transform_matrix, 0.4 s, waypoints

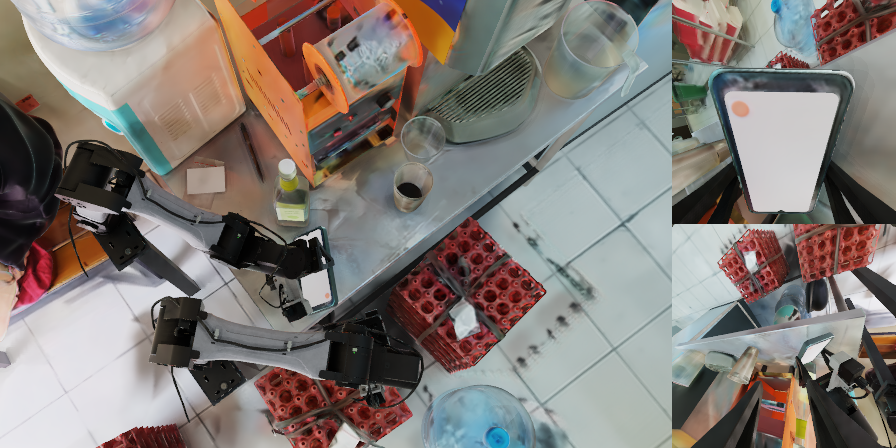R 263 -337 187, 33 26 -91, -90 37 -22, 49. L 274 -183 42, 47 -37 -80, -75 31 -59, 83. Camera 151 -415 1358, 16 21 -97, 79 -61 0
right matrix: -0.280 -0.902 0.329 0.263 -0.889 0.373 0.265 -0.337 -0.361 -0.218 -0.907 0.187; gripper: 0.049
left matrix: -0.469 -0.746 0.472 0.274 -0.874 0.314 -0.372 -0.183 0.129 -0.587 -0.799 0.042; gripper: 0.083

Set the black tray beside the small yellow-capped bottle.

right matrix: -0.449 -0.836 0.316 0.266 -0.727 0.547 0.415 -0.300 -0.520 -0.043 -0.853 0.178; gripper: 0.048
left matrix: -0.587 -0.467 0.661 0.304 -0.803 0.233 -0.549 -0.195 0.102 -0.853 -0.512 0.075; gripper: 0.070
